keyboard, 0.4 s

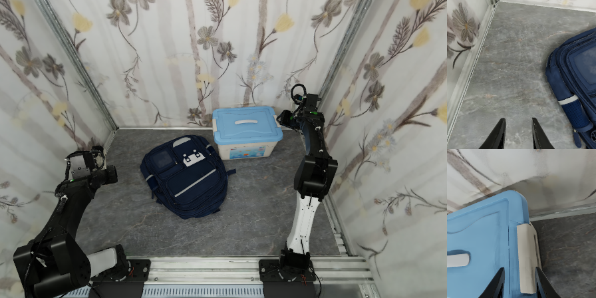R 284 669 733, -32 64 70, 91 42 2, 34. L -465 718 461, -13 72 68, 98 -1 19, 30. Camera 880, 1 77 63, 100 -1 0

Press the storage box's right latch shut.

R> f2 z2 L> x1
